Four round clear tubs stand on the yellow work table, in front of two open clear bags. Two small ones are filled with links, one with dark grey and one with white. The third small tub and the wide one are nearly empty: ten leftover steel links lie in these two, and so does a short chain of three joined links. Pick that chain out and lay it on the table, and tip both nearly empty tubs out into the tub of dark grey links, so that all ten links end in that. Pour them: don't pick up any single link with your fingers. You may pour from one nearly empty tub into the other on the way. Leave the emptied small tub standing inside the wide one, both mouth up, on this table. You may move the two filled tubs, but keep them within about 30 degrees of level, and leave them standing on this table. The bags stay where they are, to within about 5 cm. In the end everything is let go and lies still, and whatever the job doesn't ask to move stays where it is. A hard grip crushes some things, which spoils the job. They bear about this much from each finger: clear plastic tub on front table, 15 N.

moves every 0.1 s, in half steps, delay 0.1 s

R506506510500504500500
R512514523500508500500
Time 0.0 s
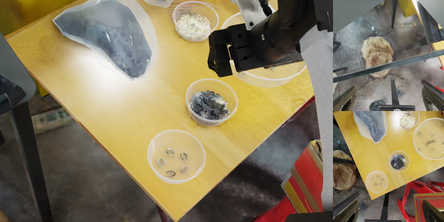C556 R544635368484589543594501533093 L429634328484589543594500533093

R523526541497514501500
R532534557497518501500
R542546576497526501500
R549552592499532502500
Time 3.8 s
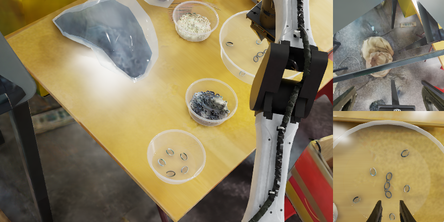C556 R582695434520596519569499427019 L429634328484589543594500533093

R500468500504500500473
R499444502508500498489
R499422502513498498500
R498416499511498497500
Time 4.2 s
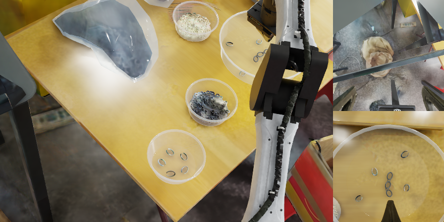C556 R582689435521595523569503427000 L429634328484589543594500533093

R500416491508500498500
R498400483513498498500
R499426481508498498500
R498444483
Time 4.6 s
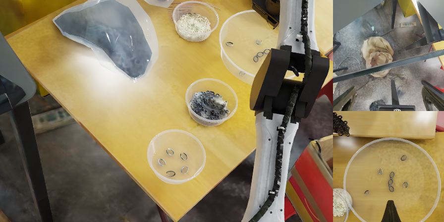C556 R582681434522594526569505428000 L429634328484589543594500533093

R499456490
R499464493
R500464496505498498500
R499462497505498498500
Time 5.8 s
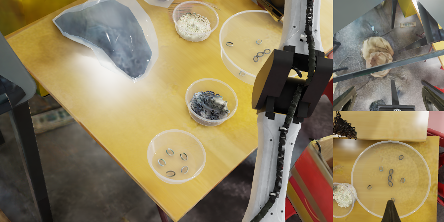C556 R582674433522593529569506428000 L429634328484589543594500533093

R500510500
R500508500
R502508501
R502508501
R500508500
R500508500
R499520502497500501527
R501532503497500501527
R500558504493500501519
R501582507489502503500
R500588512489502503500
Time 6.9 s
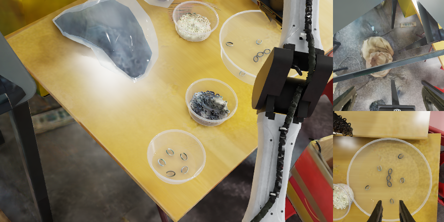C556 R582686431521596519569499428026 L429634328484589543594500533093

R502558524502502501500
R503536531506502501500
R502550522
R499544513
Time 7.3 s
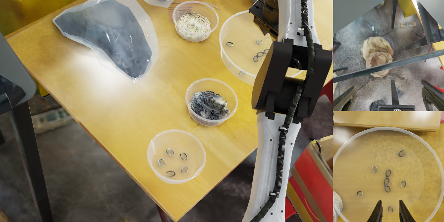C556 R582691434521595521569500428026 L429634328484589543594500533093

R499532506
R498514508
R499514506
R497514505
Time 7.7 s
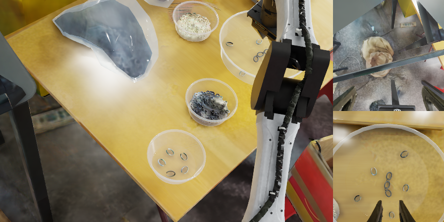C556 R582693434521596520569500428026 L429634328484589543594500533093

R498514503
R498510503
R498510503
R499510502
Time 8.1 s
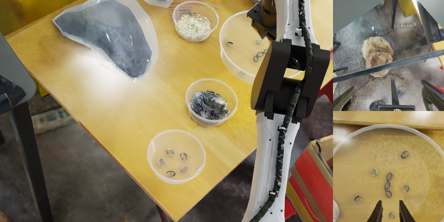C556 R582694434521596520569500428026 L429634328484589543594500533093

R499506502
hold
R499496502
hold
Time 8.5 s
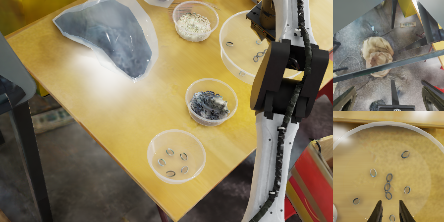C556 R582695434520596520569500428026 L429634328484589543594500533093

hold
R497496501
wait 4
R500506504501502498500
R501514507502504497500
R503532511502508497500
R505550512498510495500
R503562506494508494500
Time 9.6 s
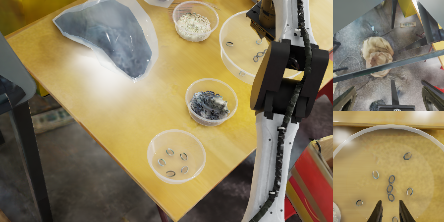C556 R582698436521595521566502425026 L429634328484589543594500533093

R503566502491506495500
R500550500493504496500
R499530502
R501520503
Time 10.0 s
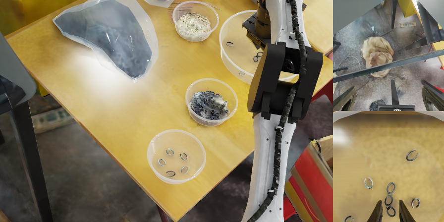C556 R583705436521596517565500424026 L429634328484589543594500533093

R501520503501500494500
R499516497498500495500
R500500500500500500500
R500500500
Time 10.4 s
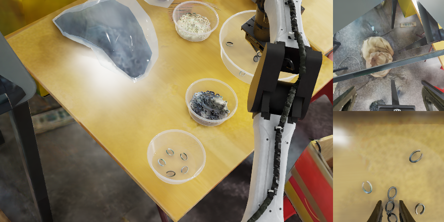C556 R583707436521596517565500424026 L429634328484589543594500533093

hold
hold
R499508493
R499512490
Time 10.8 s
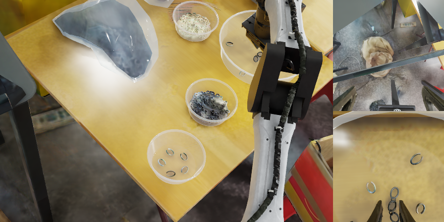C556 R583706437521596519565501424026 L429634328484589543594500533093

R499510493
R499508493
R500504496
hold
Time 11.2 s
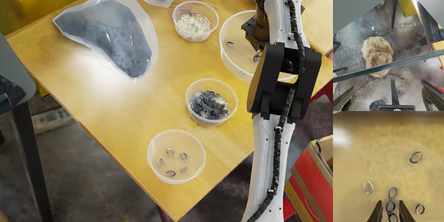C556 R583707436521596517565500424026 L429634328484589543594500533093

hold
R499502497
R499504497
R501504498500500500495
R501504498500500500495
R501504498500500500494
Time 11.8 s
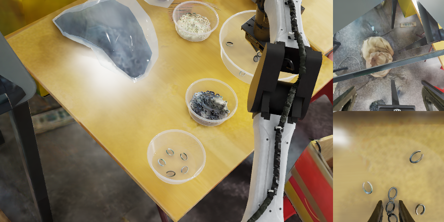C556 R583707436521596518565500424022 L429634328484589543594500533093

R498504499500500500494
R498504499500500500494
R498504499499500502494
R499504497499500502494
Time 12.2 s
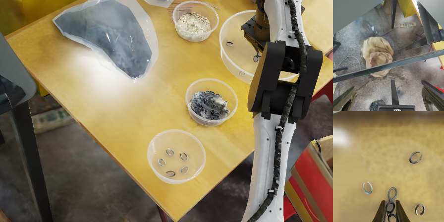C556 R583707436521596518565500424014 L429634328484589543594500533093

R498504499499500502494
R497504498499500502495
R497504498497500501495
R498504499497500501507
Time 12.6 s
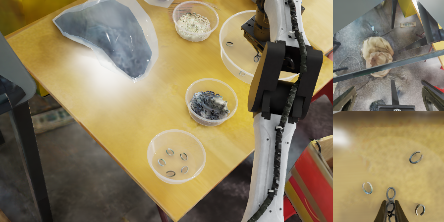C556 R583707436521596518565500424014 L429634328484589543594500533093

hold
hold
hold
hold
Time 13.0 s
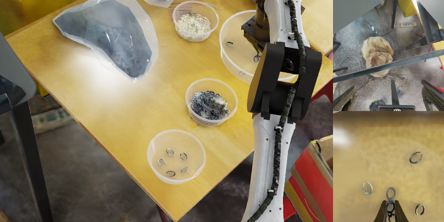C556 R583707436521596517565500424014 L429634328484589543594500533093

hold
hold
hold
hold
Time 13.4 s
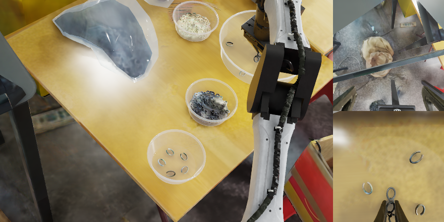C556 R583707436521596517564500424014 L429634328484589543594500533093

R500490500503500499500
R501478498
R499458497505500498500
R499436497508500498500
R499408497513500498500
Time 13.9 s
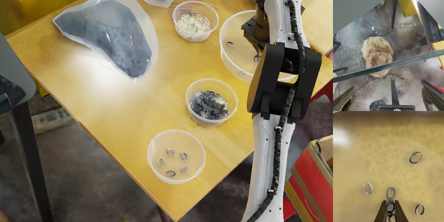C556 R583707436521596517564500424014 L429634328484589543594500533093

R502380501518500496500
R501358494519498495500
R499346486519498495500
R495364468509494496500
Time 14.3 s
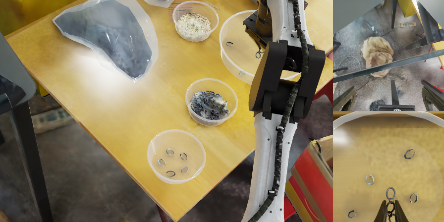C556 R582698435521596520565502424014 L429634328484589543594500533093

R493390452498490499500
R487422438499482497500
R484442427505476496500
R481444404510468494500
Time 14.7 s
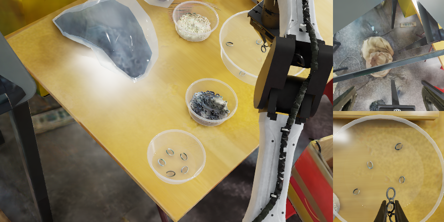C556 R580693423518598511568496427014 L429634328484589543594500533093

R483428417524462495500
R484428422531458494500
R482440421529458493500
R484476431526462494500
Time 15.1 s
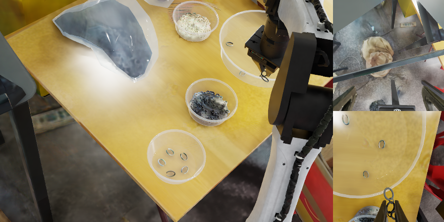C556 R575689402514598515579498439014 L429634328484589543594500533093

R489504443525466493500
R498534476522476494500
R504552500522486494500
R510542524522492494500
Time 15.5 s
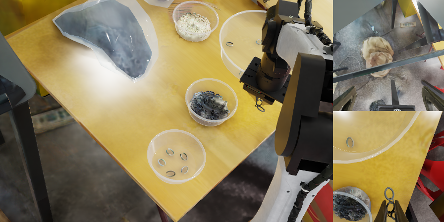C556 R573698390511598517586499448014 L429634328484589543594500533093

R508536527519494495500
R509526526516496495500
R508524518512496495500
R507516513510496494500
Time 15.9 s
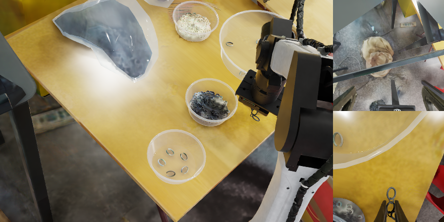C556 R573707391511597520586500449014 L429634328484589543594500533093

R506510510509496496500
R507500508509496496500
R507494508507496495500
R506494506507496495500
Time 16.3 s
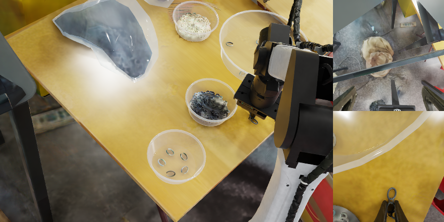C556 R573708392511597521586501449013 L429634328484589543594500533093

R506494506507496495500
R506494506507498495500
R507494504507498495500
R507494504505498496500
R505496503505498496500
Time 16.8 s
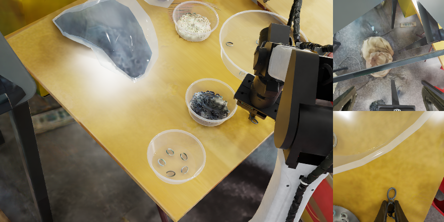C556 R573708392511597522586501449013 L429634328484589543594500533093

R505496503505498496500
R505496503505498496500
R505496503
R506496501
